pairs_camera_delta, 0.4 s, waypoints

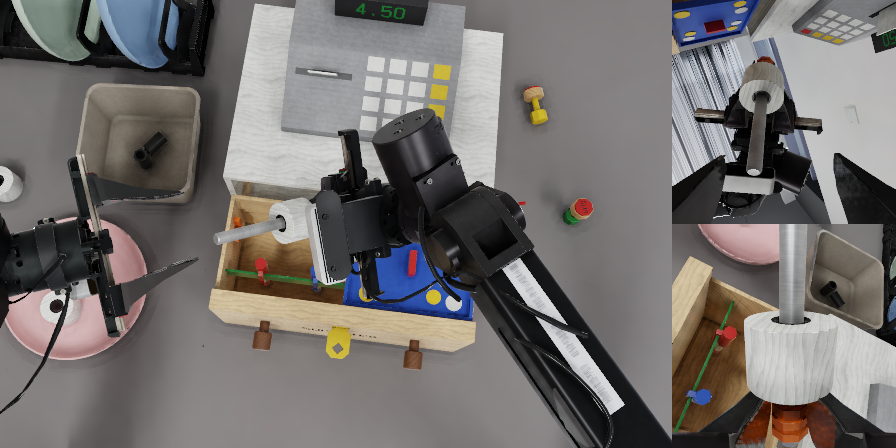R -26 -10 707, -67 1 74, -15 -98 -13, 20. L -154 5 634, 93 -22 30, -23 -97 -2, 62. Camera 907, 2 -28 -96

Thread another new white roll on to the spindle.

R: position x=+1 y=+0 z=+1 rotation rx=-0.3 ry=+0.2 rz=+0.1 grip=-20 | L: position x=-41 y=-2 z=+31 rotation rx=-2.2 ry=-11.6 rz=+5.3 grip=+1
